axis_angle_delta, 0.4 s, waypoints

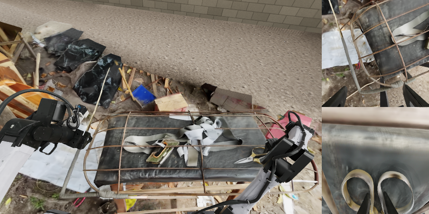R 308 -662 19, 6 9 -99, -98 -16 -7, 16. L 282 246 268, 48 -13 -87, -38 -92 -7, 80. Camera -70 -59 830, 67 -3 -74, -2 -100 2

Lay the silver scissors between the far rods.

right position: -1.4 2.4 4.3; rotation: 0.09 -0.24 -0.97 3.2; gripper: 0.0
left position: 0.0 -6.1 -1.8; rotation: 0.21 -0.21 -0.95 12.6; gripper: 7.0
